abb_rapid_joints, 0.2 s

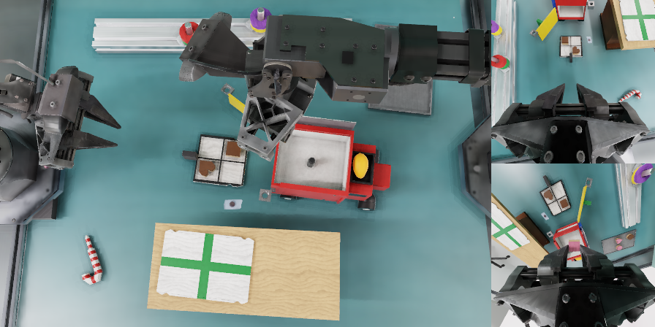R joints -4 17 -16 1 92 23, 33 -34 204, 0 -5 -100, 88 -47 3, 25. L joints 36 -39 73 -54 34 84, 44 243 101, -8 -66 -75, -99 12 0, 26. Camera -167 -9 796, 23 4 -97, 1 -100 -4
T_ROB_R: MoveAbsJ [-4.5,17.4,-16.0,0.5,91.9,22.8], vmax, fine, tool0;
T_ROB_R: g_MoveTo 24.9;
T_ROB_L: MoveAbsJ [36.1,-39.0,73.4,-54.2,34.5,83.6], vmax, fine, tool0;
T_ROB_L: g_MoveTo 25.6;

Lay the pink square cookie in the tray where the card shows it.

T_ROB_R: MoveAbsJ [-3.1,20.9,-19.8,0.5,90.4,20.1], vmax, fine, tool0;
T_ROB_R: g_MoveTo 12.3;
T_ROB_L: g_MoveTo 26.3;
